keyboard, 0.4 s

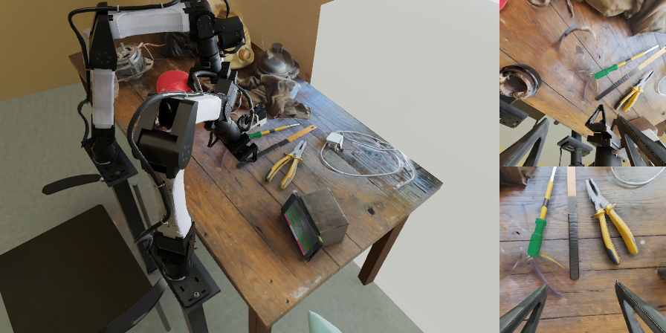R -16 804 782, 40 89 24, 55 -3 -83, 90. L -100 698 904, 8 100 2, 99 -8 -9, 91. Camera 891, 0 75 66, 100 0 0

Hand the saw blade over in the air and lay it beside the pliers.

-
